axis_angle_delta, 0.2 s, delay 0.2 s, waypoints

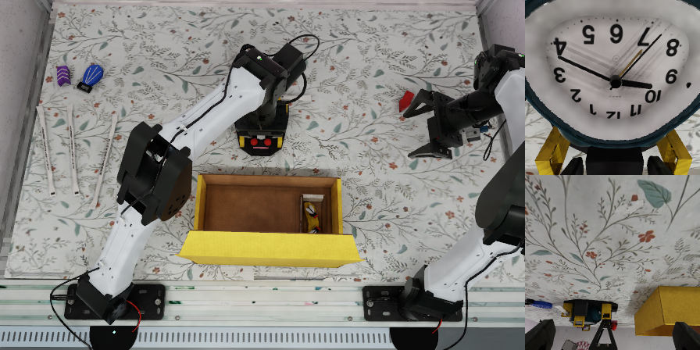R 340 -309 101, 0 52 -86, -100 0 0, 91. L 363 9 51, 1 -1 -100, -1 -100 0, 43. Camera -6 11 867, 31 -1 -95, 1 -100 1

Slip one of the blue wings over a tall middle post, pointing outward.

right position: 0.0 0.0 0.0; rotation: -0.41 0.89 -0.21 0.5; gripper: 9.1
left position: 2.1 3.1 6.9; rotation: -0.63 -0.75 -0.22 4.4; gripper: 4.3
